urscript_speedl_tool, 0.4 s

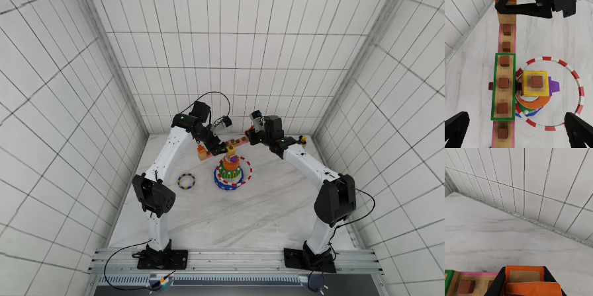R 136 620 632, -43 47 77, 88 4 47, 31. L -6 596 533, 56 78 29, 46 1 -89, 92. Camera 893, 0 76 65, 100 0 0

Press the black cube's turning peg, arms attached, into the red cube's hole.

speedl(in_tool([0.000, 0.000, 0.000, 0.00, 0.00, 0.00]), a=5) # right
rq_move(255) # right
speedl(in_tool([0.000, 0.002, 0.025, 0.00, 0.01, 0.01]), a=5) # left
rq_move(0) # left
